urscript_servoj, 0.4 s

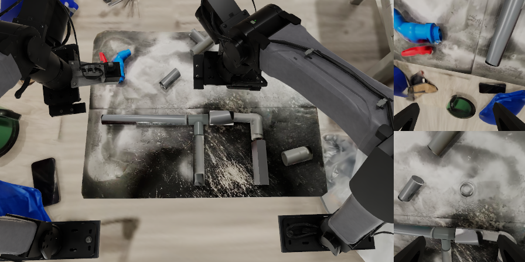R joints 35 109 91 -60 1 35, 332 -75 102, 17 11 -98, 0 -99 -12, 91. L joints -14 94 74 -60 0 69, 321 239 102, 15 -2 -99, -98 -13 -15, 91. Camera 56 -4 712, 26 -2 -97, -3 -100 2
servoj([0.6065, 1.9053, 1.5879, -1.0423, 0.0136, 0.6182]) # right
rq_move(2) # right
servoj([-0.2383, 1.6438, 1.2833, -1.0426, -0.0005, 1.2078]) # left
rq_move(2) # left

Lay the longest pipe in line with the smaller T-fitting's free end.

rq_move(0) # right
servoj([-0.2398, 1.6407, 1.2770, -0.9893, 0.0065, 1.2044]) # left
rq_move(1) # left
